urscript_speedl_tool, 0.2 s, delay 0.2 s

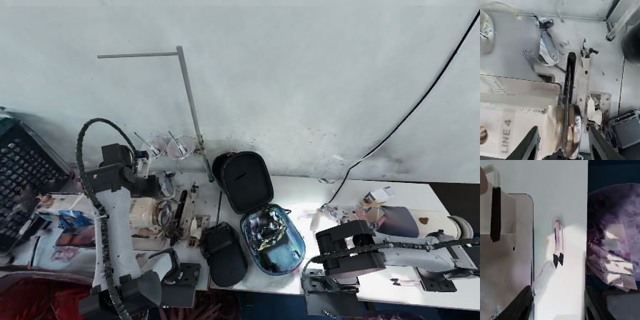R 564 683 109, 41 91 -3, -7 0 -100, 50. L -314 558 351, -4 89 46, 100 0 8, 49. Camera 830, -1 76 65, 100 1 0

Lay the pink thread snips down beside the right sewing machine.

halt
